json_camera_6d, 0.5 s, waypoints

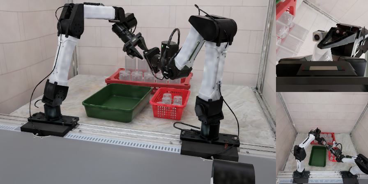R 43 -168 1223, -44 -37 81, -41 -72 -56, 39. L 28 -174 1236, 69 72 -9, -70 64 -31, 39. Camera 489, 0 -94 -33
{"right": {"position": [0.043, -0.168, 1.223], "rotation": [-0.797, 0.582, -0.165, -0.412, -0.722, -0.556], "gripper": 0.039}, "left": {"position": [0.028, -0.174, 1.236], "rotation": [0.171, -0.278, -0.945, -0.705, 0.636, -0.315], "gripper": 0.039}}

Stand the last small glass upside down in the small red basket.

{"right": {"position": [0.044, -0.170, 1.218], "rotation": [-0.805, 0.571, -0.163, -0.397, -0.722, -0.567], "gripper": 0.028}, "left": {"position": [0.026, -0.173, 1.239], "rotation": [0.177, -0.278, -0.944, -0.710, 0.628, -0.318], "gripper": 0.066}}
